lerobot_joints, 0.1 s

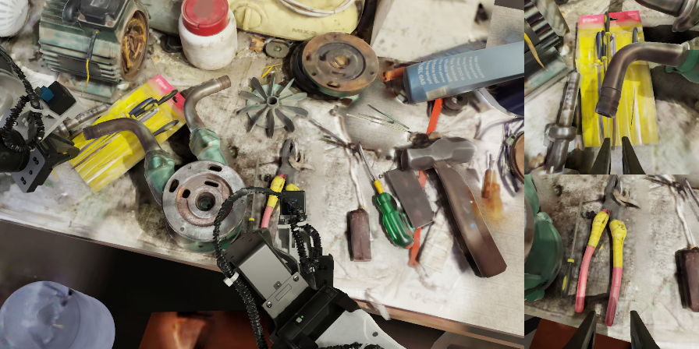R joints 57 98 50 -15 26 38, 262 -39 51, 59 11 -80, 22 -98 3, 31. L joints 15 91 44 -18 31 46, 339 313 61, 49 -40 -78, -62 -78 2, 11. Camera 72 -44 806, 37 9 -93, 23 -97 0
{"right_j1.pos": 57.1, "right_j2.pos": 98.1, "right_j3.pos": 50.4, "right_j4.pos": -15.1, "right_j5.pos": 25.8, "right_j6.pos": 37.7, "right_grip.pos": 33, "left_j1.pos": 15.3, "left_j2.pos": 90.7, "left_j3.pos": 43.9, "left_j4.pos": -18.1, "left_j5.pos": 31.0, "left_j6.pos": 46.3, "left_grip.pos": 11}

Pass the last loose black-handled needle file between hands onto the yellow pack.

{"right_j1.pos": 63.5, "right_j2.pos": 102.6, "right_j3.pos": 54.0, "right_j4.pos": -14.3, "right_j5.pos": 35.1, "right_j6.pos": 47.1, "right_grip.pos": 33, "left_j1.pos": 15.3, "left_j2.pos": 90.7, "left_j3.pos": 43.9, "left_j4.pos": -18.1, "left_j5.pos": 31.0, "left_j6.pos": 46.3, "left_grip.pos": 10}
